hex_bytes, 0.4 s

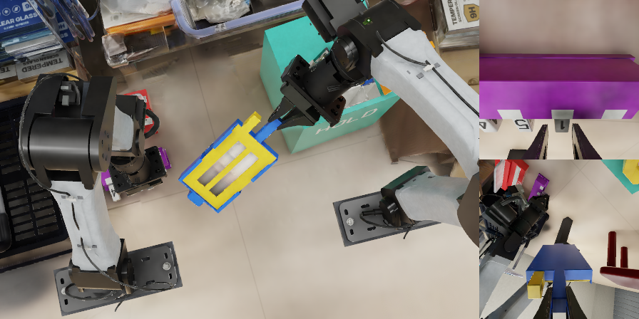R 59 816 201, -60 72 -36, 73 31 -60, 14. L -190 1117 143, 7 98 -18, 93 0 36, 26. Camera 1157, 0 99 17, 100 0 0

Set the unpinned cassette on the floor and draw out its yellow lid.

800800800800800800FFF7E281160C7638136D1BB5
